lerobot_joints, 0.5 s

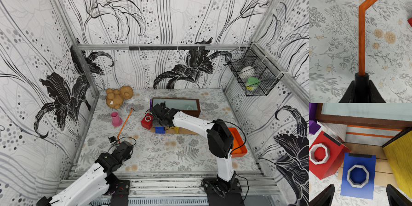R joints 49 115 93 -44 19 44, 354 15 113, 50 6 -86, 3 -100 -6, 82. L joints -40 37 23 -50 -20 -62, 165 252 76, 54 3 -84, 39 -89 22, 17. Camera -146 69 908, 64 -1 -77, -2 -100 0
{"right_j1.pos": 48.8, "right_j2.pos": 115.4, "right_j3.pos": 92.7, "right_j4.pos": -44.0, "right_j5.pos": 19.2, "right_j6.pos": 43.9, "right_grip.pos": 92, "left_j1.pos": -39.9, "left_j2.pos": 37.4, "left_j3.pos": 22.8, "left_j4.pos": -50.2, "left_j5.pos": -20.4, "left_j6.pos": -61.7, "left_grip.pos": 19}

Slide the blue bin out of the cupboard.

{"right_j1.pos": 49.6, "right_j2.pos": 122.3, "right_j3.pos": 101.1, "right_j4.pos": -49.9, "right_j5.pos": 23.2, "right_j6.pos": 48.8, "right_grip.pos": 93, "left_j1.pos": -39.9, "left_j2.pos": 37.4, "left_j3.pos": 22.8, "left_j4.pos": -50.2, "left_j5.pos": -20.2, "left_j6.pos": -61.7, "left_grip.pos": 0}
